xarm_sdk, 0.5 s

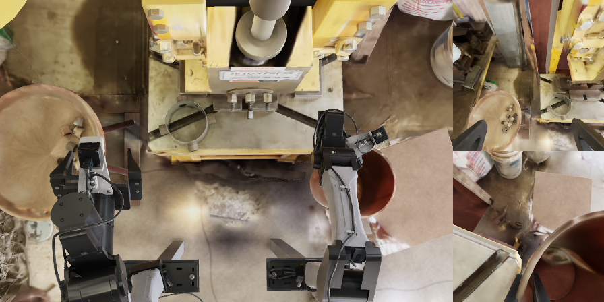R 307 -290 78, 14 -52 -84, -92 -38 7, 11. L 270 233 470, 82 8 -57, 3 -100 -9, 92. Camera 208 35 1365, 8 -2 -100, -1 -100 2
right.set_servo_cartesian([306.7, -290.4, 78.3, 175.0, -32.2, -65.1])
right.set_gripper_position(105)
left.set_servo_cartesian([270.4, 233.0, 469.9, -170.8, -54.5, -6.0])
left.set_gripper_position(850)

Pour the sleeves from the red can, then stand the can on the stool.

right.set_servo_cartesian([286.1, -358.2, 47.7, 161.0, -32.9, -55.5])
right.set_gripper_position(0)
left.set_servo_cartesian([270.7, 233.1, 469.9, -170.8, -54.5, -5.9])
